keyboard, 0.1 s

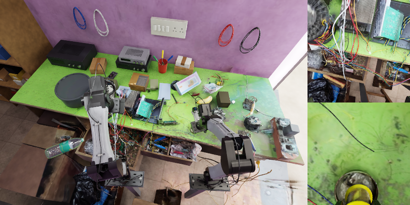R 251 938 450, -7 95 31, 97 0 24, 31. L -210 681 441, 3 89 45, 100 -2 -3, 92. Camera 983, -1 82 57, 100 2 0

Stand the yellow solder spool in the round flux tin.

R> f2 x11
